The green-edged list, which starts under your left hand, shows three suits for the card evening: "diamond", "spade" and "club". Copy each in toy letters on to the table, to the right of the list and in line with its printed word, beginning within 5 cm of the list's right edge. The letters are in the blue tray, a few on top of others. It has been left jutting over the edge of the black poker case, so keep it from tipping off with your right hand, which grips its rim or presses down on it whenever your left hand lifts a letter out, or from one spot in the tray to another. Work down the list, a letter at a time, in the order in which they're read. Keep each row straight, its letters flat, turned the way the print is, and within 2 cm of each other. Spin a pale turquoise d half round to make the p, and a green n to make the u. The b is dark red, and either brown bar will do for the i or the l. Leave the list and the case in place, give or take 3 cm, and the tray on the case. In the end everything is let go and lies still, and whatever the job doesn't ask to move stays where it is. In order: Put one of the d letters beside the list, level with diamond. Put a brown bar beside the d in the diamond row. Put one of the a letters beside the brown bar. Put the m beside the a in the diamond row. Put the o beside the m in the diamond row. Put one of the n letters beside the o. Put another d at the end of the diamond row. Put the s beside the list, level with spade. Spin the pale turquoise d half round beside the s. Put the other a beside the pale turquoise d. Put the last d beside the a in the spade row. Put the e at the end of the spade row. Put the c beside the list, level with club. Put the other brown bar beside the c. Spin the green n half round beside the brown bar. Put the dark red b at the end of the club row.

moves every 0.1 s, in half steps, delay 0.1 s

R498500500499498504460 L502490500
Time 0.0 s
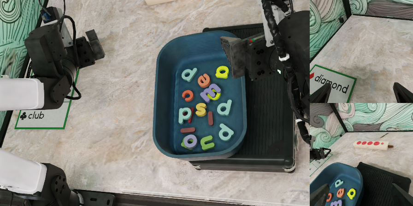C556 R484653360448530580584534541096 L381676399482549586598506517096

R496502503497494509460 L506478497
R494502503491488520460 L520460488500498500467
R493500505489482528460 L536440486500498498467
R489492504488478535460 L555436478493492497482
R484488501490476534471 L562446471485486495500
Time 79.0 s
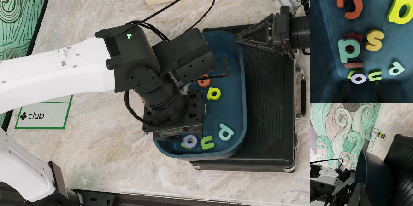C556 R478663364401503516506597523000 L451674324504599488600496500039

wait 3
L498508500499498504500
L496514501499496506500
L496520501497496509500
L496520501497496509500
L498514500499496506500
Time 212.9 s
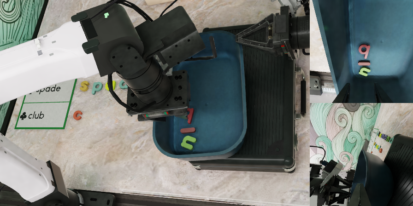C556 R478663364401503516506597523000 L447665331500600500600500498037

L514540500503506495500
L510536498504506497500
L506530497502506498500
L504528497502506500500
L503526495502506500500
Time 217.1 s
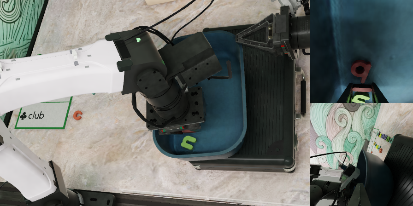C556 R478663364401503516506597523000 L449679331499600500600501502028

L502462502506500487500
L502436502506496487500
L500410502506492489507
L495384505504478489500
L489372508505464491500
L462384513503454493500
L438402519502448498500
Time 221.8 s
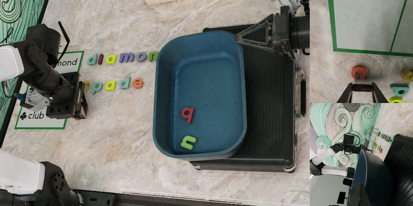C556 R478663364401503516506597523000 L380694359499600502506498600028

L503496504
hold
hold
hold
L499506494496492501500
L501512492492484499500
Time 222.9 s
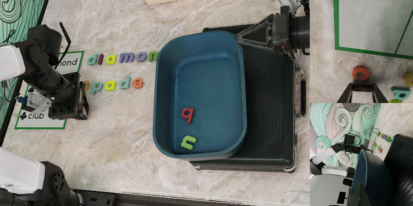C556 R478663364401503516506597523000 L380695358500600501500499600028

L501510492
L501508494
L501508494
L501508494496498501515
L499506496496498501515
L500504498498500500510
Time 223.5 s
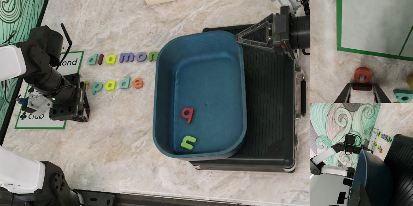C556 R478663364401503516506597523000 L380696357500600499499501600038

hold
L500482510508500501500
L499464520520500501500
L507440517518502499500
L512422510516502499500
L525422494506514499500
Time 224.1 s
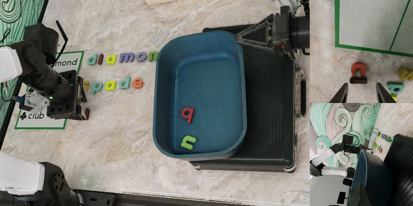C556 R478663364401503516506597523000 L380692359500600505498495600043

L538424483502526500500
L548430473498538498494
L553436466498548498494
L555440466496552499500
L557442464497556496500
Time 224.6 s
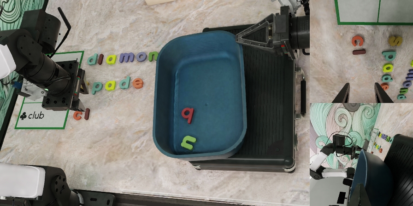C556 R478663364401503516506597523000 L389680356502600506517493598038

L559442465497556496500
L559442465497558496500
L561442465497558496500
L559442465499558496500
L559442463499556496500
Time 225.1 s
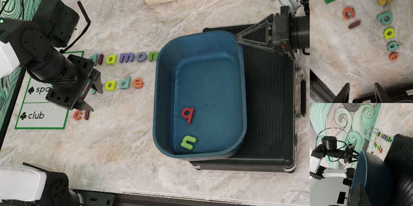C556 R478663364401503516506597523000 L401671351505600503550496587038

L559442463497556496500
L559444463497556496500
L559448463497556496500
L558456461496556499500
L560460461496556499500
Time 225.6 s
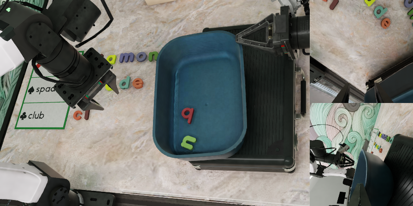C556 R478663364401503516506597523000 L414662345507600499577495564038

L563462463496556499500
L565466462496558499500
L567470462496558499500
L566474460496558499500
L568480460498556498500
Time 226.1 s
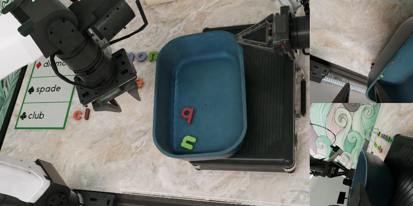C556 R478663364401503516506597523000 L428657337505600494594497533038

L568482460498556498500
L568488462498556498500
L569494464498556498500
L563510467496558499500
L559522467496558499500
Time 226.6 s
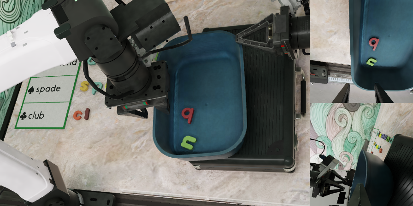C556 R478663364401503516506597523000 L443657330500600491600499499038

L547540476497558496500
L540548485499554494500
L529536493499542492500
L518538497499530494500
L514536500499522494500
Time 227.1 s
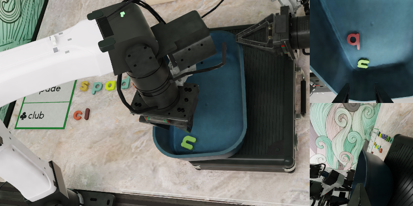C556 R478663364401503516506597523000 L449666325496599489596501470038

L510536498499518494500
L512532498501516494500
L512522500501512494500
L512516500501510494500
L512516498499508494500
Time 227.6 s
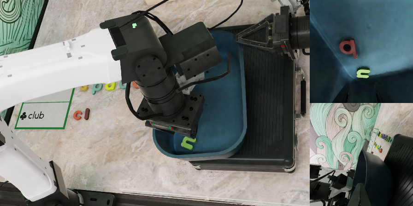C556 R478663364401503516506597523000 L449672325496599489593500464038

L510518498499508496500
L508520497499506496500
L508520499499506496500
L508514497499506496500
L508508499499506496500
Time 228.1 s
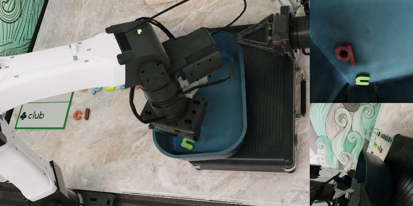C556 R478663364401503516506597523000 L449676325496599489593500463038

L508502499500506498500
L506502499
L506500497
L506498497
L506498497
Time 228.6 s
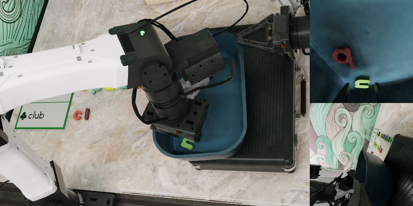C556 R478663364401503516506597523000 L450677325496599489593500462038

L506498499
L504498499
L504498501
L504498501
L504498501
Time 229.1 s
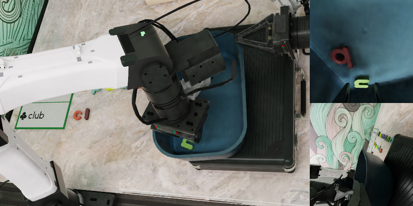C556 R478663364401503516506597523000 L450677325496599489592499460038

L504498501
L504496501
L502496500
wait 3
L498488500500498500495
L498478498500498500495
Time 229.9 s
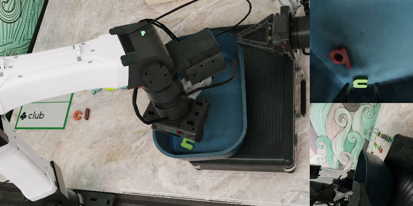C556 R478663364401503516506597523000 L450676325496599489592499460037

L498484498
L495496495
L491508493
L491512493
L491512495
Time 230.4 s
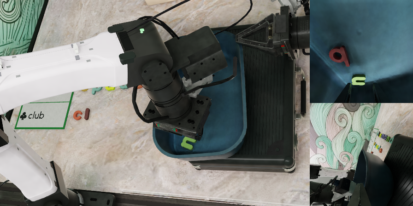C556 R478663364401503516506597523000 L451675325497599489591498460033

L491508495
L491506497
L491506495
L491506495
L491504497
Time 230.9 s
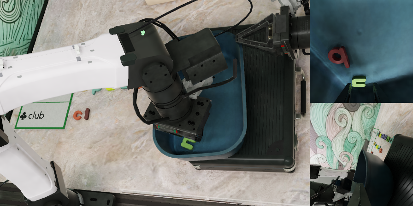C556 R478663364401503516506597523000 L451676325497599489592499460033

L496500499
hold
hold
hold
hold
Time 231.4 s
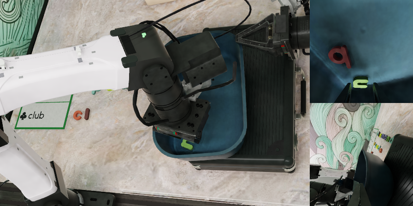C556 R478663364401503516506597523000 L450677325496599489592499461033

hold
hold
hold
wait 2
L498508498
L496514499499498504500
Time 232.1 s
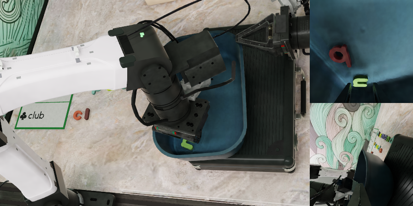C556 R478663364401503516506597523000 L450676325497599489592499461033

L496516499497498507500
L500516500497498507500
L500518500497498507500
L500518500497500507500
L500516500497500507500
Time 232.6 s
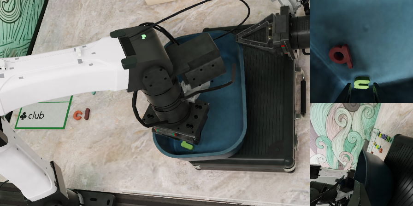C556 R478663364401503516506597523000 L449677324495599488592500461033

L500516500499500506500
L500514500
L500514500
L500514500
L500510500
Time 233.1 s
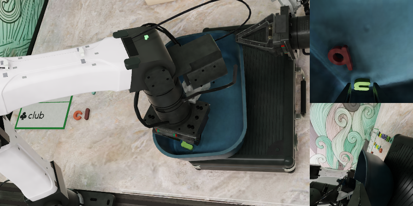C556 R478663364401503516506597523000 L449679324494599488592501461033

L502506500
hold
hold
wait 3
L502502500500500500488
L500502500500500500488
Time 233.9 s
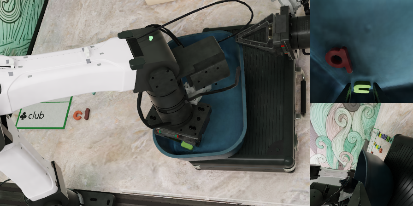C556 R478663364401503516506597523000 L450679324493599487592502461031

L496502503500500500493
L492500503
L497482505503498495500
L499462506506500487500
L499436504506496487507
L497412505504490489500
L493394505503476491500
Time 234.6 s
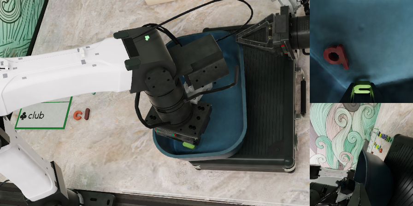C556 R478663364401503516506597523000 L450676324496599488592499462024

L489388506503464493500
L465396510502452498500
L448404515500446498500
L427424525498442500500
L418440532498442498500
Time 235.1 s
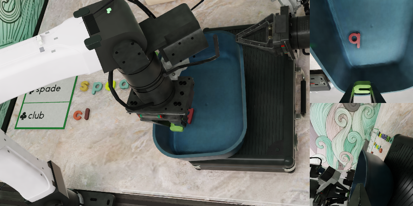C556 R478663364401503516506597523000 L448661327501599490599498483024

L415458535498444498500
L412476533498446498500
L414492529496446499500
L416500529497448496500
L420506530499448496500
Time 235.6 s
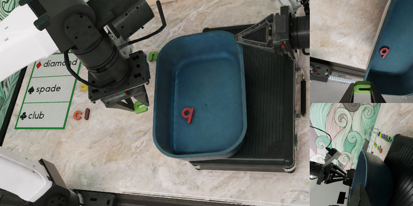C556 R478663364401503516506597523000 L431656336503599490598499520024

L426510531501448494500
L433516534503448493500
L437522535503450491500
L441528535505450491500
L443532536507450491500
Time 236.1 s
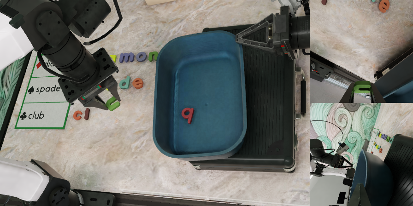C556 R478663364401503516506597523000 L415662343505599489584501554024

L445534536507450493500
L448536539509450492500
L448538539509450492500
L448538539511450492500
L448538541511448494500
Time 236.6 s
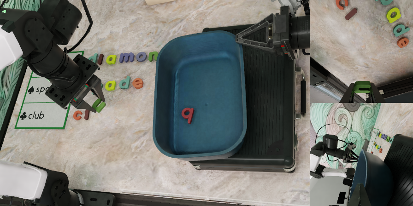C556 R478663364401503516506597523000 L401672348509599491561502579024

L449538543511448494500
L451544543511448494500
L454548540509452494500
L471536531507466495500
L483530529510470496500
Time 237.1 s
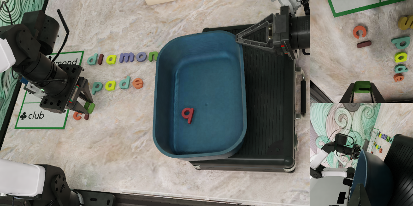C556 R478663364401503516506597523000 L390682354511599495532501595024

L488528526510472496500
L487530518508472497500
L487526517506474497500
L491516516508480497500
L496512515508484497500
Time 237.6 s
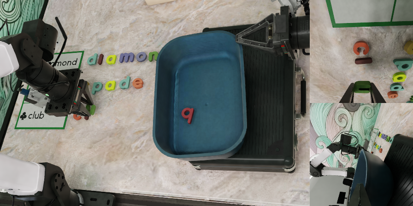C556 R478663364401503516506597523000 L387689356512599499516499599024

L498512511508488497500
L499514506506488497500
L499514504504488497500
L497514507504488497500
L497510507504490497500
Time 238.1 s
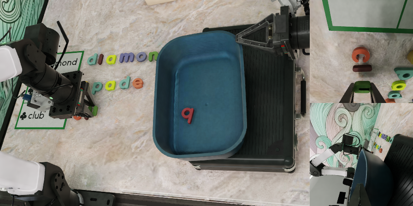C556 R478663364401503516506597523000 L386692357512599501510498599024

L499504506504492497500
L499498504504494497500
L499496504504496497500
L500496502
L500496500
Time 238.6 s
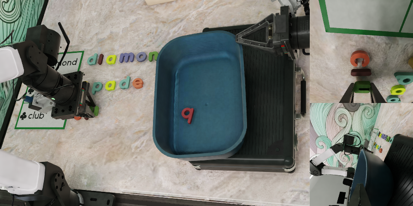C556 R478663364401503516506597523000 L386694358512599501507498600024

L500496500
L500494500
L500494502
L500494502
hold
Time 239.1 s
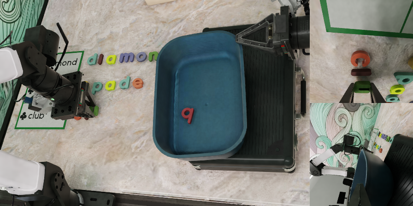C556 R478663364401503516506597523000 L386693358513599502506497600024

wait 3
L504504497498498500500
L507506495496494501500
L507510493494494501500
L505514491492496501500
L505514491492500499500
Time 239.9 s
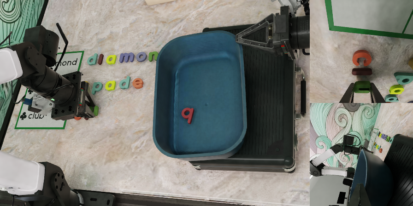C556 R478663364401503516506597523000 L386693357513599502503497600024

L505516491490502500500
L505516491492502499500
L505512493492502501500
L503510495
L503508495
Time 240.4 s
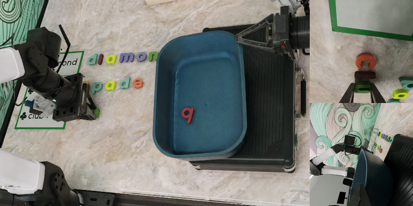C556 R478663364401503516506597523000 L386695356513599499502500600024

L505508495
L506506497
L506506497496502501514
L504506497498502500514
L502502500498502500509
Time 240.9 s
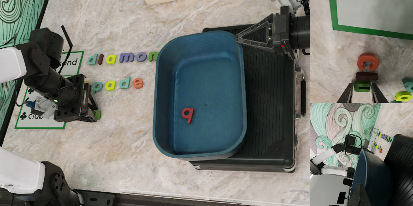C556 R478663364401503516506597523000 L386696356513599498502502600033

hold
L502482512510500498500
L502462522522500498500
L507434519520500499500
L513414514516500499500
L534396496506504501500
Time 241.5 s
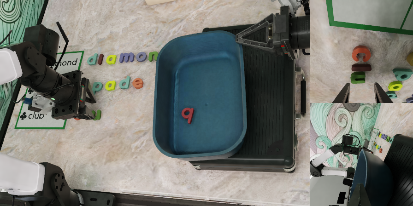C556 R478663364401503516506597523000 L387691358514599505503495600037

L552386483500506502500
L568380468497516509500
L570382457494524513500
L569388454495528519500
L566394450496530523500
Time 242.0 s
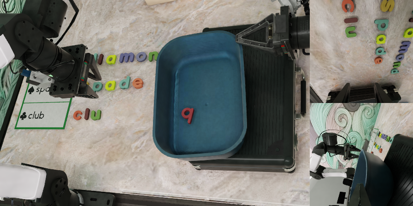C556 R478663364401503516506597523000 L403668357514599507518490598037

L572408449497532527500
L579422450499532529500
L569448456500528526500
L559468463502522524500
L552478471504518522500
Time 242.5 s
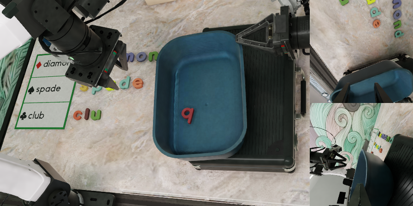C556 R478663364401503516506597523000 L425652348505600505546493588037

L532486484505510517500
L538488487509512515500
L544492486510514512500
L564492483510522512500
L568510482513526514500
